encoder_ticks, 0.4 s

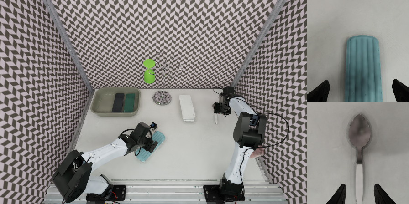R joints -11 123 98 -47 0 0, 480 -396 58, 31 -7 -95, -19 -98 1, 43. L joints -40 79 42 -16 0 1, 264 80 80, 45 -40 -80, -66 -75 1, 92. Camera -117 57 897, 63 0 -77, 0 -100 0
1928,3448,3166,1516,2052,2050,43,1588,2943,2529,1861,2053,2055,92

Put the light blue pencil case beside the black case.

1928,3448,3166,1516,2052,2050,42,1569,2943,2483,1925,2043,2050,92
